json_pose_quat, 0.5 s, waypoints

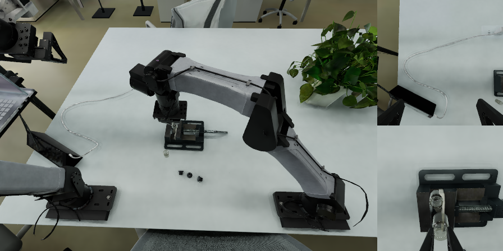R 247 76 91, 13 -2 -99, -3 -100 1, 18. L 280 395 318, 48 1 -87, 0 -100 -1, 95. Camera -83 5 563, 56 3 -83, 3 -100 -1
{"right": {"position": [0.247, 0.076, 0.091], "rotation": [0.007, 0.998, -0.014, 0.064], "gripper": 0.018}, "left": {"position": [0.280, 0.395, 0.318], "rotation": [0.006, -0.968, 0.004, -0.250], "gripper": 0.095}}

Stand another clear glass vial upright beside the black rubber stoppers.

{"right": {"position": [0.180, 0.065, 0.105], "rotation": [-0.035, 0.996, -0.026, 0.078], "gripper": 0.005}}
